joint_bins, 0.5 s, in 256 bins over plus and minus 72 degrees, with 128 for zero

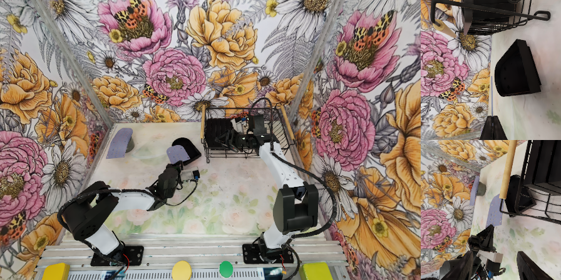R joints 7 92 80 -34 -50 31, 392 -126 251, 35 81 -47, 16 -55 -82, 53. L joints -45 96 37 40 -33 73, 370 68 123, 95 -17 -28, -29 -7 -95, 2. Camera -125 -78 890, 64 0 -77, -1 -100 -1

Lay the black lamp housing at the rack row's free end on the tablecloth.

94 135 119 159 115 150 147 127 156 148 137 124 131 0
